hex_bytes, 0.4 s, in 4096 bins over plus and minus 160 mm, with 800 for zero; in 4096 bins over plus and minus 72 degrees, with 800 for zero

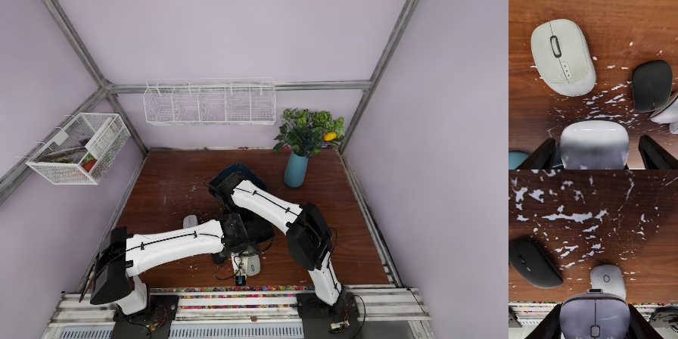R -54 689 270, 3 99 -16, 100 -2 7, 55. L -52 688 216, -4 97 25, -100 -2 -7, 79. Camera 798, 0 78 63, 100 0 0

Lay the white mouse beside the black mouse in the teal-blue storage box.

91B7EE7DF8878907DB97C85781E727800800800187
